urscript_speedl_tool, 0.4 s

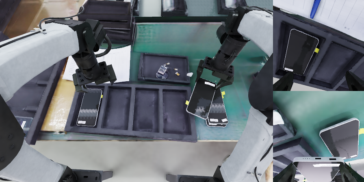R 268 492 292, -15 95 -26, 89 2 -46, 76. L -149 471 272, 0 100 0, 94 0 34, 91. Camera 572, -1 88 47, 100 2 0

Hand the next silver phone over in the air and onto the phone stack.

speedl(in_tool([0.028, 0.078, 0.048, -0.16, 0.01, -0.53]), a=5) # right
rq_move(103) # right
speedl(in_tool([-0.022, -0.081, 0.067, -0.02, -0.01, 0.55]), a=5) # left
rq_move(54) # left
